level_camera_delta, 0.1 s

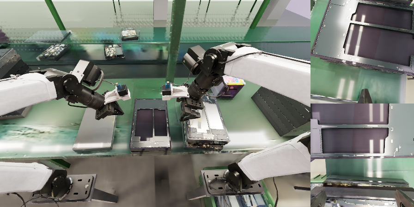R 104 401 307, -34 94 0, -1 0 100, 95. L -138 424 303, 60 79 11, 19 0 -98, 0. Camera 557, 0 77 64, 100 -1 0

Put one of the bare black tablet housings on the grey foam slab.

R488514499500501499500 L512500501502500491500
